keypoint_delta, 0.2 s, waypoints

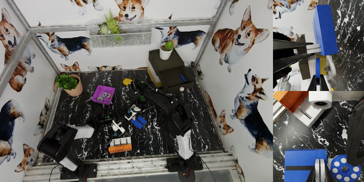R -14 822 371, -30 88 -36, -75 1 66, 14. L -72 833 386, 93 20 31, -20 98 -3, 6. Camera 954, -1 83 56, 100 1 0

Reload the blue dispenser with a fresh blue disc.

R500500500489500509510500491 L500500500501494501499506500
